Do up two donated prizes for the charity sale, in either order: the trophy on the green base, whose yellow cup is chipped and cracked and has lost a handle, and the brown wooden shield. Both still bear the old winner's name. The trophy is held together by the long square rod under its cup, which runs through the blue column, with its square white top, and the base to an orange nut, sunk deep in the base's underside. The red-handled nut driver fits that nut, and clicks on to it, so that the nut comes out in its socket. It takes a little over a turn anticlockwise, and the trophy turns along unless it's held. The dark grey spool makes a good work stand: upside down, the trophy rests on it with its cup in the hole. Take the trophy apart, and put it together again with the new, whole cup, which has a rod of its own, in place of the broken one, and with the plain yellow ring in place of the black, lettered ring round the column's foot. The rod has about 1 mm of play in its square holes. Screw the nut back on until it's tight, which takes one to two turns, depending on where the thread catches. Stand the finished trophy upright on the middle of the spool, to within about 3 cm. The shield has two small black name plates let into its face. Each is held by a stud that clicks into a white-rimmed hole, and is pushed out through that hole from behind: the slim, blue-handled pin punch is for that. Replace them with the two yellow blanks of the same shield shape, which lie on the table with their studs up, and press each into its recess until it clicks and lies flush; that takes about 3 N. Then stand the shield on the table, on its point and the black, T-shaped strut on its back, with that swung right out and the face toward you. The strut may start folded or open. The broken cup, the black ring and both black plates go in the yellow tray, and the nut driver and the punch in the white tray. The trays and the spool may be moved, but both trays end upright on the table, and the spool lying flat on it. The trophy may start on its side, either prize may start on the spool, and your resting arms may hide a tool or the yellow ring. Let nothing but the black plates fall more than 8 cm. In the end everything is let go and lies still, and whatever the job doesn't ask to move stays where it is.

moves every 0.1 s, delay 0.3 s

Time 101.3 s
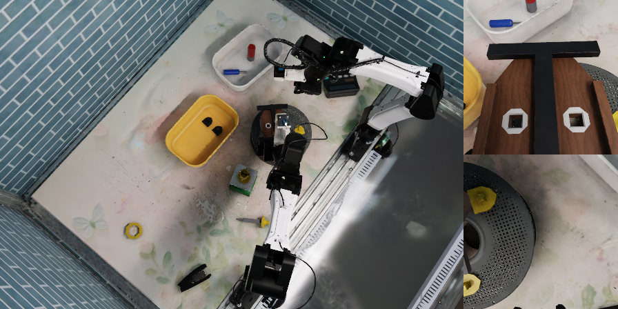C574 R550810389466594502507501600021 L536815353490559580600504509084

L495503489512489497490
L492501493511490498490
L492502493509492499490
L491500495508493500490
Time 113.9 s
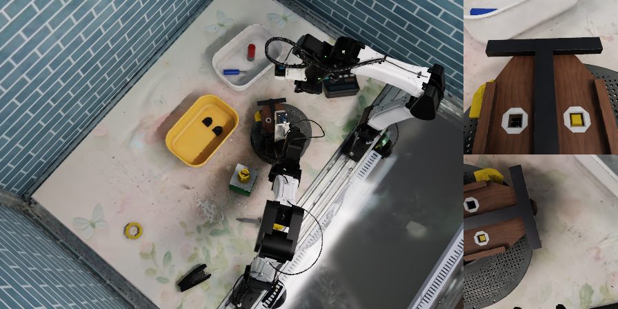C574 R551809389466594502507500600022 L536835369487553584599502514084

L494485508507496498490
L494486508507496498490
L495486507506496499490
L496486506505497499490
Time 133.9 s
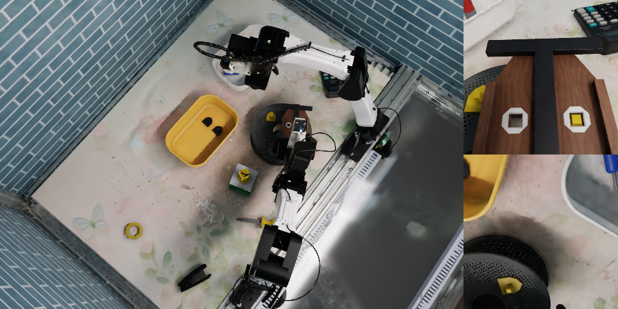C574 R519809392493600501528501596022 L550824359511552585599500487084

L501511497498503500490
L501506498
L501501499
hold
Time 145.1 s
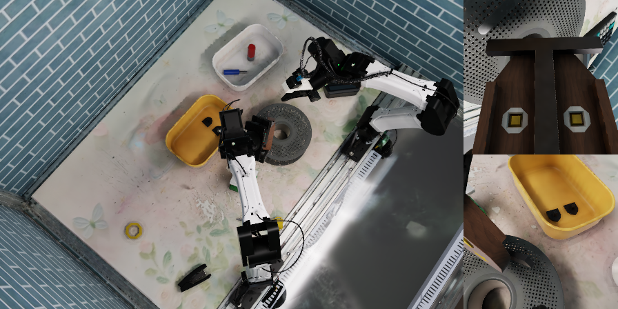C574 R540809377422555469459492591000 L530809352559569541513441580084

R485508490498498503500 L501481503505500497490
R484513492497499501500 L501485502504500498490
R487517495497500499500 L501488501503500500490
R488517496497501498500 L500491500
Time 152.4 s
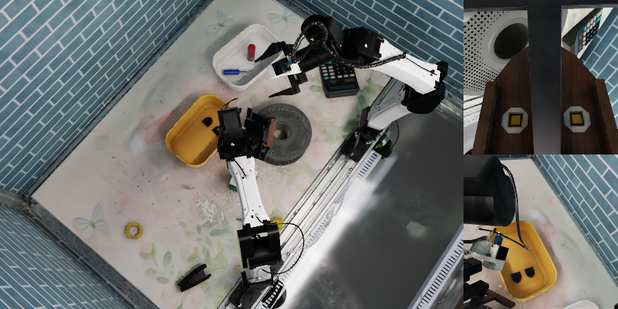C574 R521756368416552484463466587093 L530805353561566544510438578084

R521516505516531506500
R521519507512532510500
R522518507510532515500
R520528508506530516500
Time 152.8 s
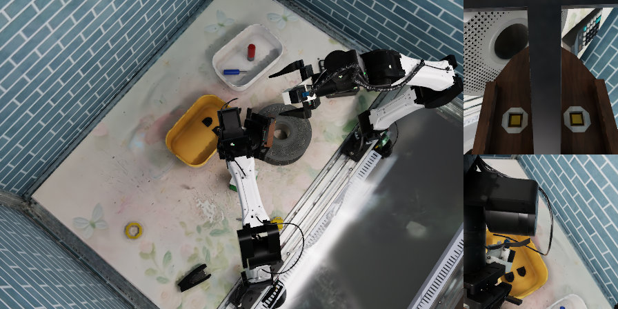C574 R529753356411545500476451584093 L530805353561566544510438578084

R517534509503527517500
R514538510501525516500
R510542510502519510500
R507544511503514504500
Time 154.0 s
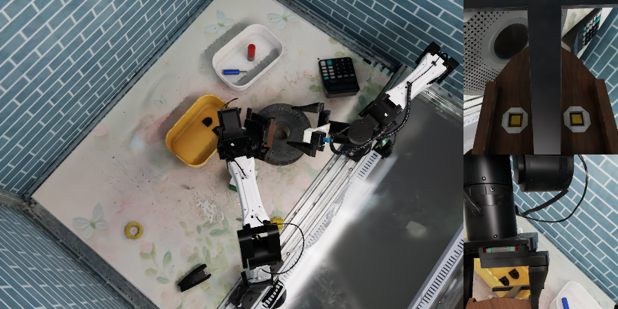C574 R539778347404519522508446584093 L530804353561565544510438578084

R509550516506507496500
R508545516506507496500
R507536515506507496500
R508533515506507496500
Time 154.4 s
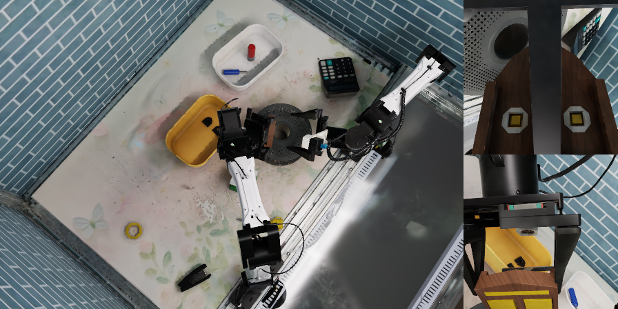C574 R541792348405521522507444583093 L530804353561565544510438578084

R508531516506507496500
R508533517507507495500
R508533517507508495500
R508531517507508494500
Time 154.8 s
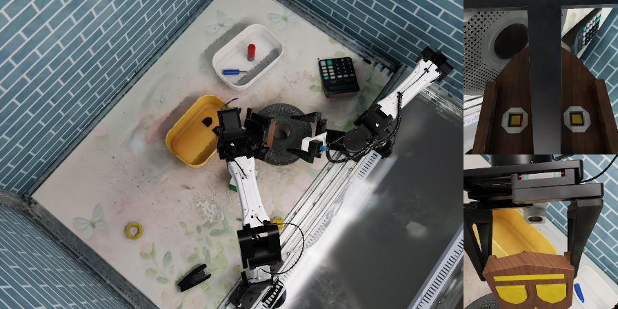C574 R541796348404520521507445583093 L530804353561565544510438578084

R507529516507508494500
R508529516507507494500
R508531517508507494500
R508532517508507494500
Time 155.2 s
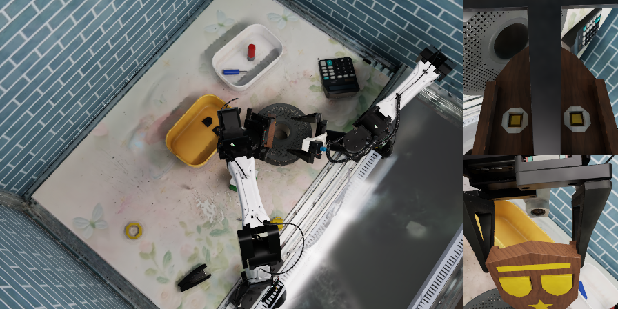C574 R542799348404519522508446584093 L530804353561565544510438578084

R508528516508507494500
R507525516508507494500
R507523515508507494500
R507524515508507493500
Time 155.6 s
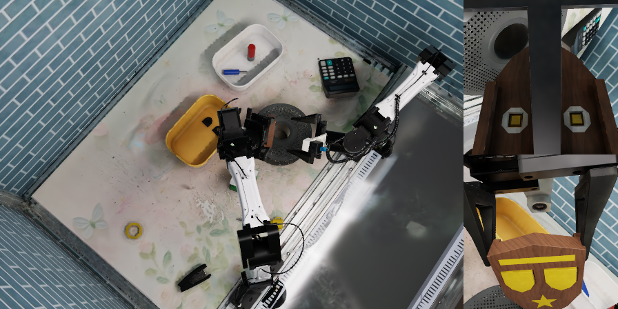C574 R542801349404519522508446584093 L530804353561565544510438578084

R507524516509507493500
R507525516509507493500
R506523514508506493500
R505517511506504494500
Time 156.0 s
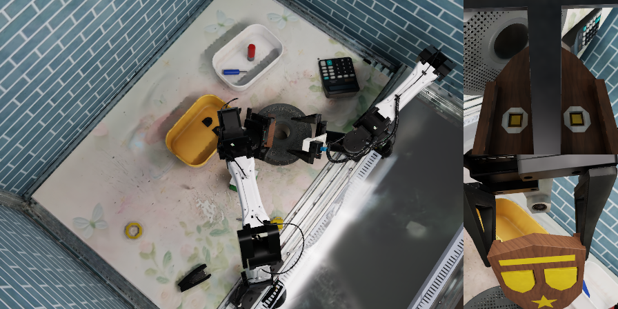C574 R543802349404519523509446584093 L530804353561565544510438578084

R503509507504503496500
R502506503503501498500
R501503501
hold
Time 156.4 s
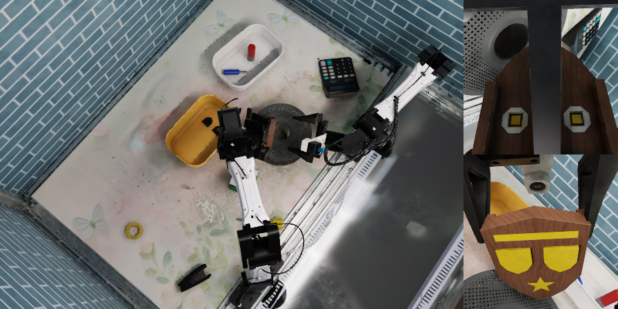C574 R544806352406522527510441580093 L530804353561565544510438578084

hold
hold
hold
hold
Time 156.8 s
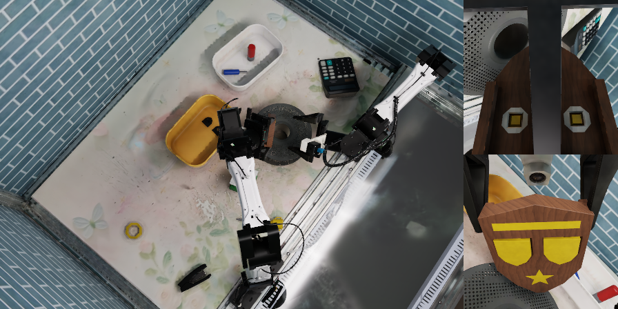C574 R545807353407522529510440579093 L530804353561565544510438578084

hold
R491499500499499501500
R483499500498498502500
R476500502498498502500
R472502501498496502500
R475500501498496503500
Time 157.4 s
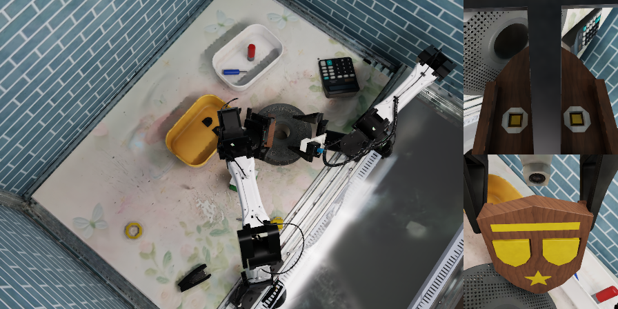C574 R543807354407522530511439579093 L530804353561565544510438578084

R478499500498496503500
R481495498497495504500
R482495497497496504500
R486493496497496504500
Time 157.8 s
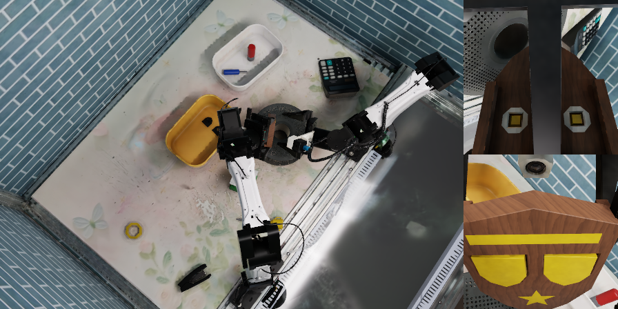C574 R536811357408524532511437577093 L530804353561565544510438578084

R487492495497496505500
R488491496497497505500
R487491497497497505500
R489492497497497504500
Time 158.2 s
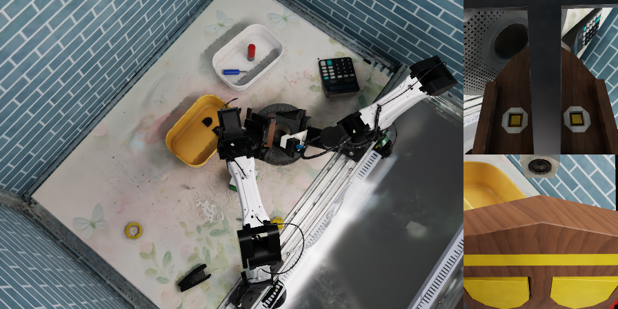C574 R532813358408525531509437577093 L530804353561565544510438578084

R489490497497498504500
R488490497497498504500
R489489497497498505500
R490487496497498505500
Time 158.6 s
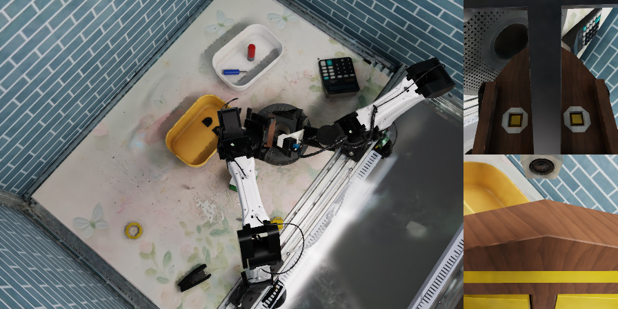C574 R530814359408525531509437577093 L530804353561565544510438578084

R492484495496498506500
R492484495497498506500
R493485495497498506500
R493485495497498505500
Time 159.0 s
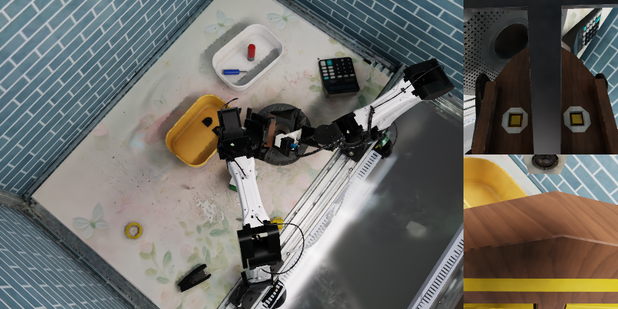C574 R529815359409526531508437577093 L530804353561565544510438578084

R494487496497498505500
R495490497498499503500
R498495498
hold
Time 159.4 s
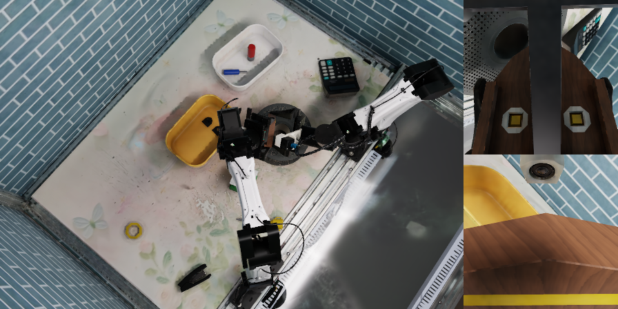C574 R528813359407523530510438578093 L530804353561565544510438578084

hold
hold
hold
hold
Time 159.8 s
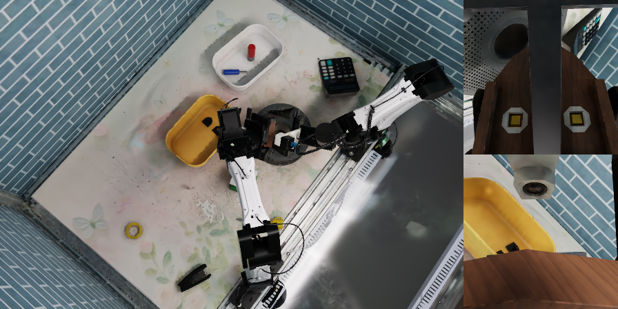C574 R527811358407522529510439579093 L530804353561565544510438578084

hold
R501502501
R501502501
R501502501
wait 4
R500501501500500500460
R500501501500500500460
R500500501500500500460
R500500500500500500460
R500500500500500500460
hold
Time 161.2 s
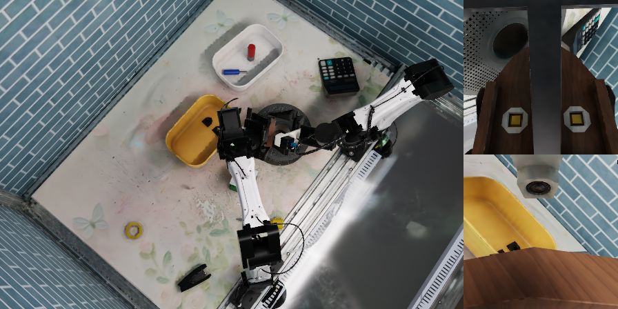C574 R527811358407522529510439579084 L530804353562565544510438577084

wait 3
L500500500500500501514
L500500500500500501510
L500500500500500501510
hold
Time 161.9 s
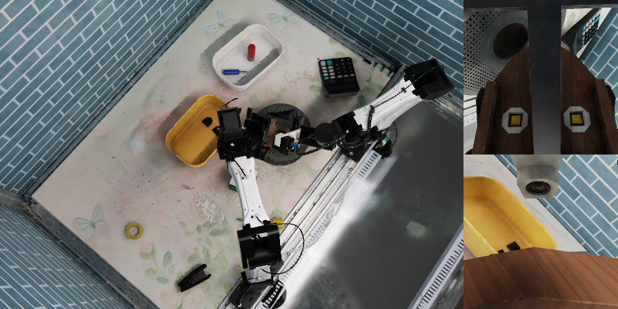C574 R527811358407522529510439579084 L530804353562565544510438577084

R500498500
R500498500
R500498500
R500498500
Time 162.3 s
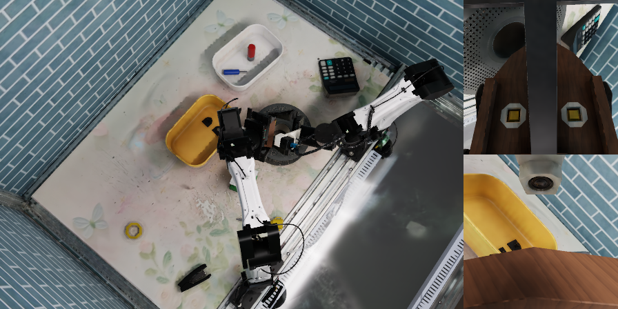C574 R527812358407523529509439578084 L530804353562565544510438577093

R500498500 L496496491498501500500
R500498500 L492491482496503499500
R500498500 L482482478497503500500
R500498501 L474473477499502501500
R500498501 L466481482500500504500
R500498501 L463491487500498507500
R500498501 L460501492499497509500
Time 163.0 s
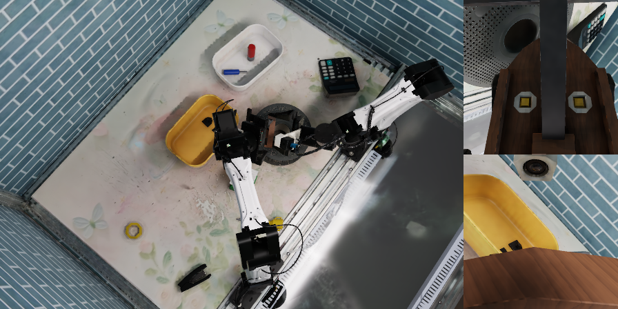C574 R527812358407523528508439578084 L525801348561567542512440579093

L471505496498498508500
L468509498498498508500
L463515499496497509500
L454520499495495510500
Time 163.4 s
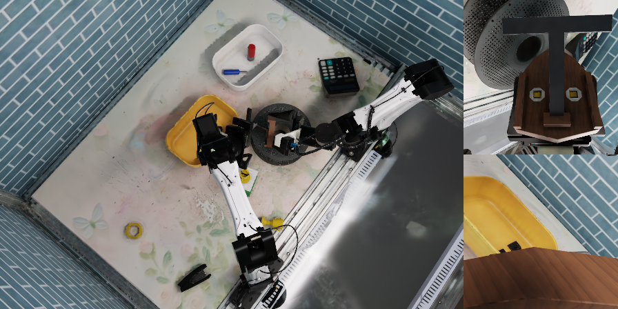C574 R527812358407523528509439579084 L514797345555570546512439578093

L460521500495495508500
R496500500498501499490 L462523498494496508500
R491499500497502498490 L460523496493496509500
R487499500496502496490 L454525495493495509500
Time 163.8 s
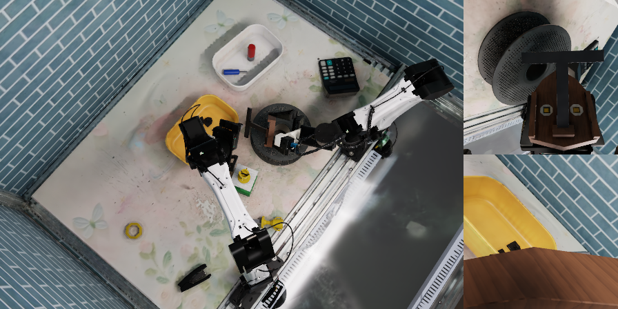C574 R527811358407523529509439579084 L503798344547574548514440579093

R487499498497501496490 L462522496493496508500
R482496498496502495490 L463523494493497507500
R476496498494502494490 L462523492492497508500
R469493498493503493490 L455525489492496509500
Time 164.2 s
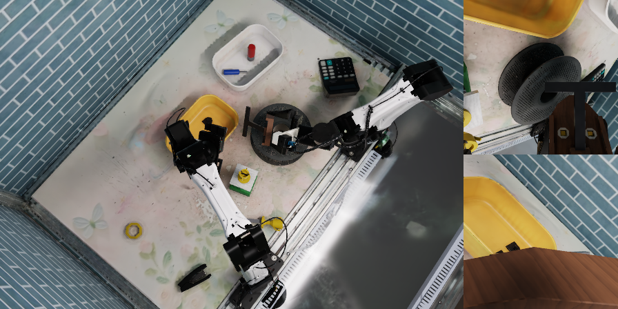C574 R525810359408524531512442580084 L491802342539579547514444582093

R477497497494502494490 L463523491492496507500
R475498498494502493490 L463523489492497507500
R471500501493503492490 L463523487492497507500
R463496503491505492490 L456525484491496507500
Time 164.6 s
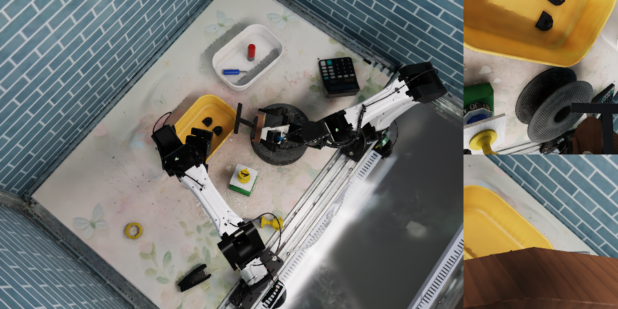C574 R518807360410527534515446583084 L482805339532583546514448584093

R472497501493503494490 L464523486491497506500
R473500502492503494490 L465524485491497506500
R471503505492504493490 L465524482490498506500
R463501508491506493490 L460525478490497506500
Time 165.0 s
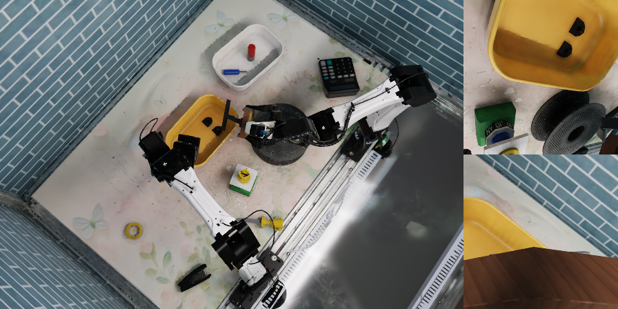C574 R508803361413532537519452586084 L472809335524587543514453587093

R472502505492504494490 L465524482491497505500
R474504507492504494490 L467524480490497504500
R473506509491505493490 L467524478489498505500
R465505513490507493490 L462526474488497505500
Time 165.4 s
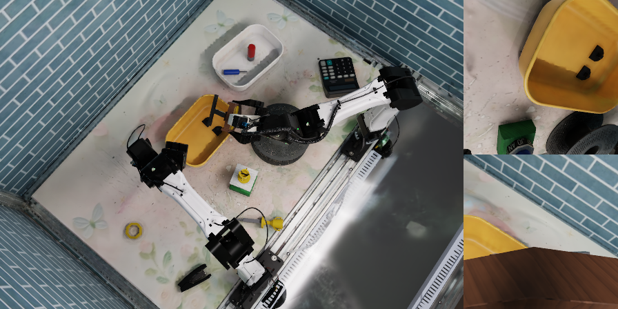C574 R496800364416537541525460588084 L460813329517591538512460591093

R474507509492505494490 L468523477490497504500
R477511511491505494490 L469524475489498503500
R477514514490506493490 L470523474489498504500
R469513518489507494490 L465525469488498504500
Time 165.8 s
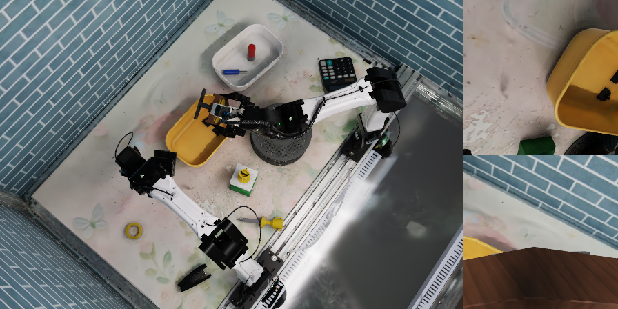C574 R487799368420541544531466589084 L453817324512594533512465593093

R477513515491505494490 L472523474489498503500
R480517516491506494490 L472523473489497502500
R480520518490507494490 L472524471489497501500
R473520523489509495490 L469525467489496501500
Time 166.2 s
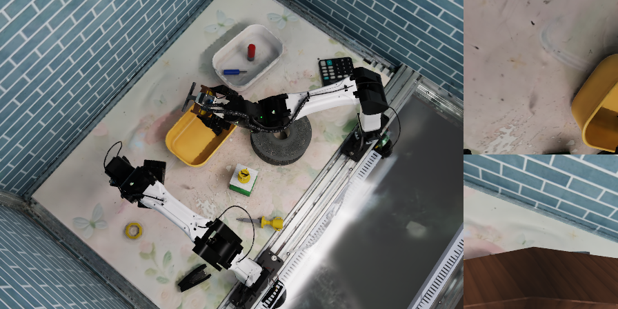C574 R478800374424545547539474588084 L445820316507596527510472595093

R475525527488509495490 L468526462488496501500
R479529530488510495490 L471526461488496501500
R482531529487510495490 L473525463488497501500
R483532528488509496490 L476523466488498500500
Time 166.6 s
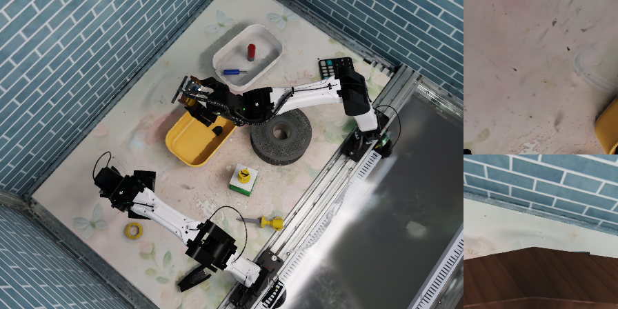C574 R469802382429550549547483586084 L437824308504598522507478597093

R484533527489509496490 L477523467489498500500
R487534527490508496490 L479522468489499500500
R490538526490508496490 L482521470489499500500
R493541525491508496490 L484520472490499500500
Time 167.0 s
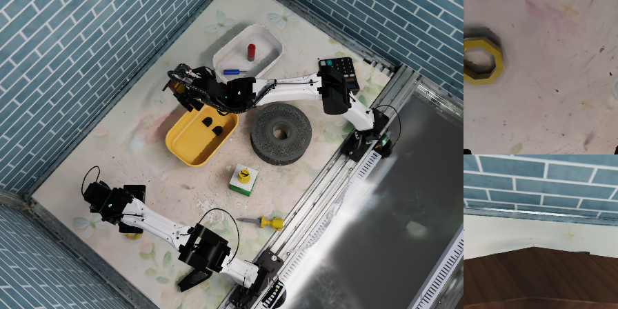C574 R461809395436555553560493580084 L429828297501599514503486599093

R496537520492506496490 L487518477491499500500
R498538515493504496490 L489517480492499499500
R500537511494503496490 L491517483492499498500
R499529506495502496490 L493517486493500498500
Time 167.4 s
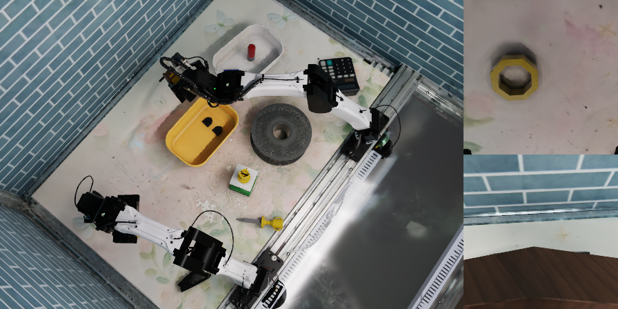C574 R457819406441559555568499573084 L425831290500600508501492600093

R500529503496501497490 L494515489494500498500
R500527501497500497490 L495513491495500499500
R501523499498499498490 L496513492495499498500
R502525499498498497490 L496513493495499498500
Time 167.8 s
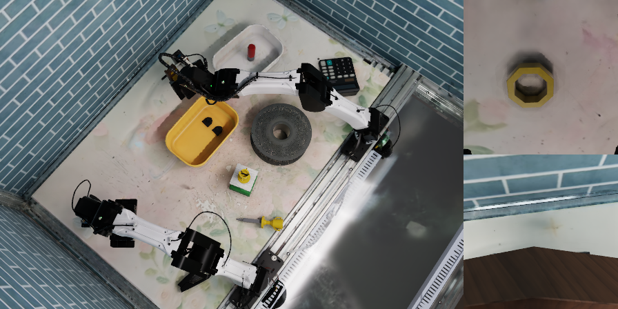C574 R458827410445563555571501570084 L423832287499600506501494600093

R503527498498498496490 L496513492495499498500
R502521498499498496490 L497512493496499498500
R501519498499498497490 L499507495497499499500
R501521497499498497490 L499502498
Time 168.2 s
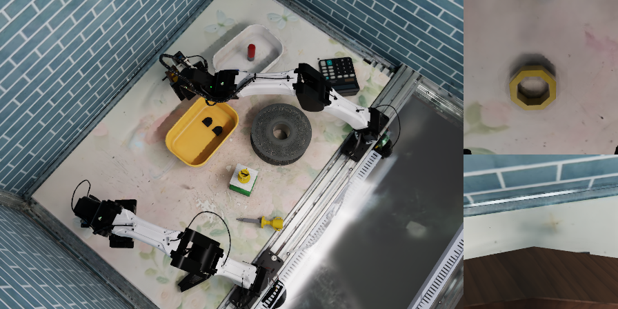C574 R458831410445563555572502570084 L423833287499600504501496600093

R502524497499498496490
R502524497499498495490
R501523497499498496490
R501522497499498496490
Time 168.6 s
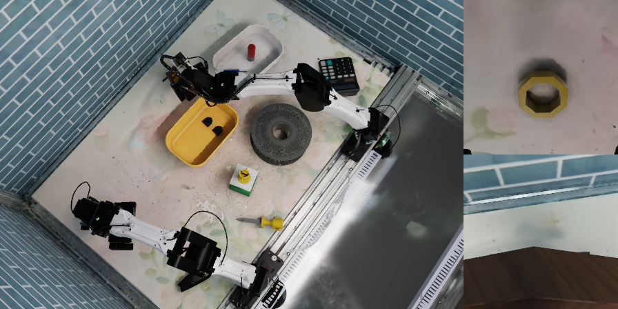C574 R458833410444562555572503570084 L422835285500600501501499600093

R502522497499498495490
R502521497499498495490
R503520497499498495490
R503519497499498495490
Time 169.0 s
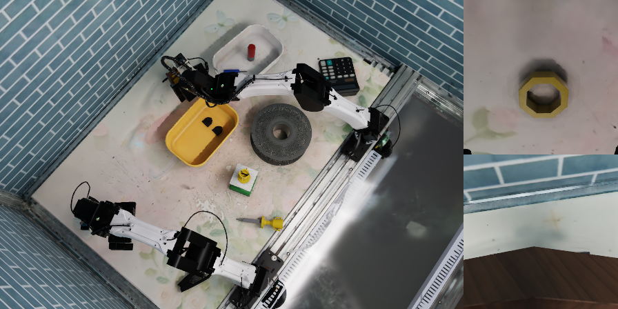C574 R458833410444562555572503570084 L422835285500600501501499600093

R503519497499498494490
R503517497499498495490
R503513498499499496490
R503505498499499497490
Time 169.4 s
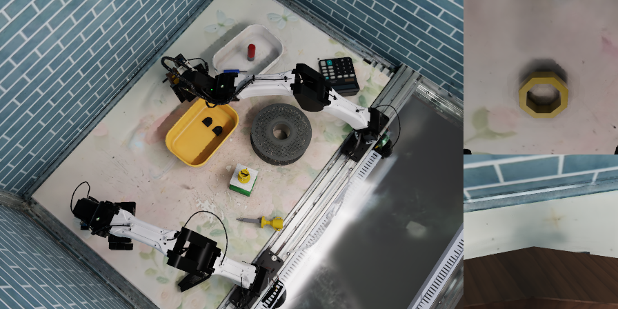C574 R458835410444562555572503570084 L422835285500600501501499600093

R502501499
hold
hold
R500497500
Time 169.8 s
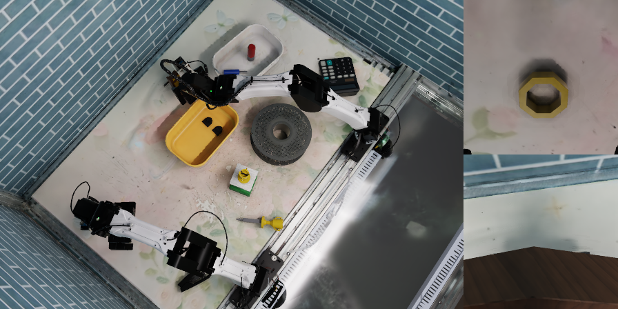C574 R458839409445564553571502570084 L422835285500600501501499600093

R499496500
R499496500
R498496501
R498495501
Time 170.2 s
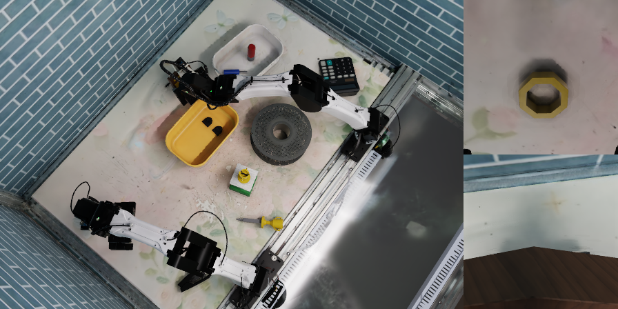C574 R459839409446566553571501571084 L422835285500600501501499600093

R498496501
R498496500
R498496500
R499497501
R499497500
hold
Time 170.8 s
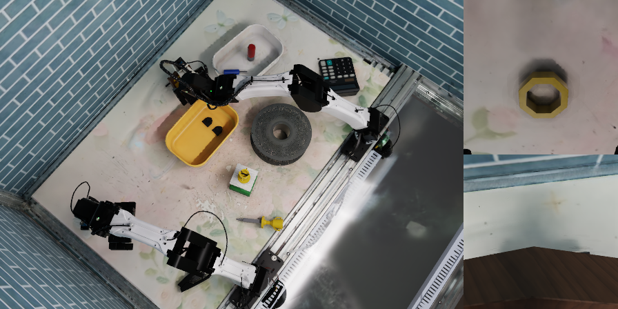C574 R459839409446565553571501571084 L422835285500600501500499600093

hold
R500502500
R500505500
R500506500
R500508500
R500511500
R500511500
R501512500
R501512500
R502513500
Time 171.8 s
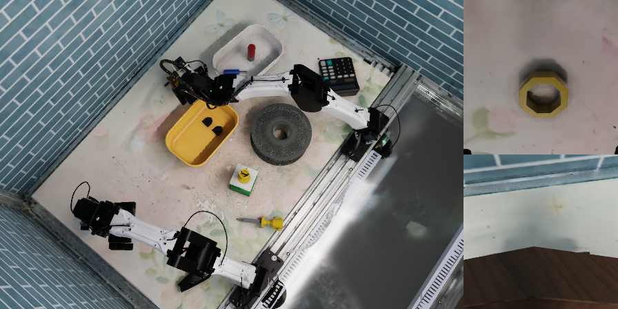C574 R458838409445565553571502571084 L422835285500600501500499600093

R502513499
R502513500
R502513500
R502511499
R502506500
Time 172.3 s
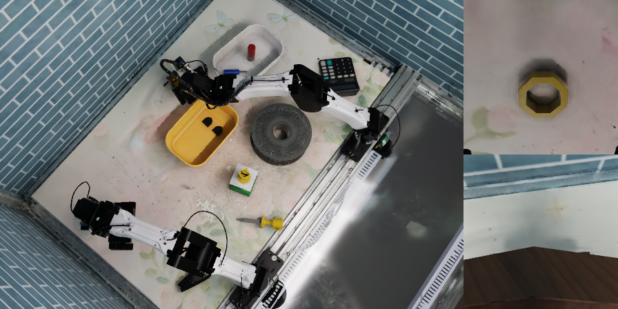C574 R458839409445564553571502571084 L422835285500600501500499600093

hold
hold
hold
hold
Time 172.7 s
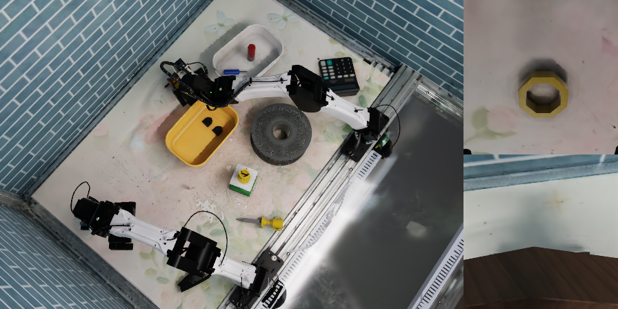C574 R458841409445565553571502571084 L422835285500600501500499600093

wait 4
R501500500500500499514
R501500499500500499511
R501500500500500499510
hold
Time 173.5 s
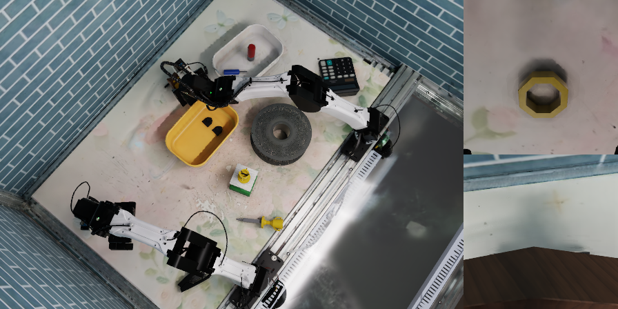C574 R458841409445564553571502571084 L422835285500600501500499600093

hold
hold
hold
hold
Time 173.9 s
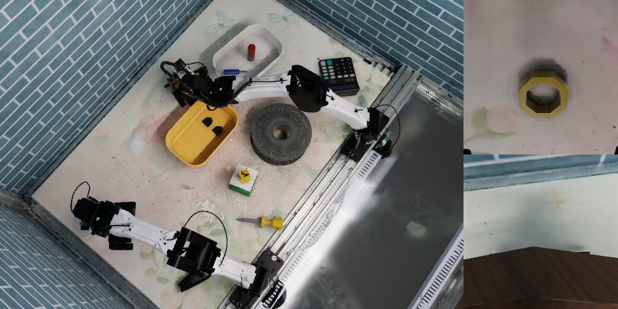C574 R458841409445565553571502571093 L422835285500600501500499600093

hold
R499498500
R499498500
R499498500
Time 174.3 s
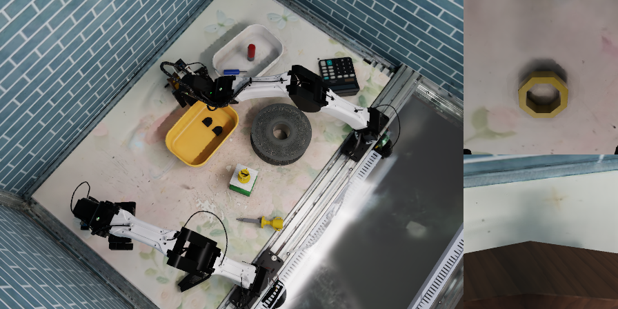C574 R459842409446565553571501571093 L422835285500600501500499600093

R499498500
R499498500
R499498500
R499498500
R499498500
R499498500
R499498500
hold
R499498500
R499498501
R499498501
R499498500
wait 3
L499508501500501501477
L497516502500500501477
L497527501500501501487
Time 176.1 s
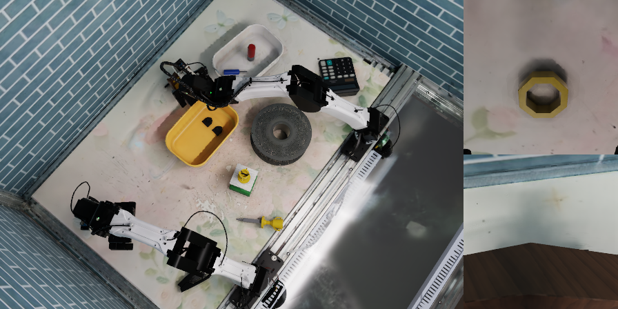C574 R458842409446565553571501571093 L422835285500600501500499600093

L500534499
L501529499
L500524500
L499520500
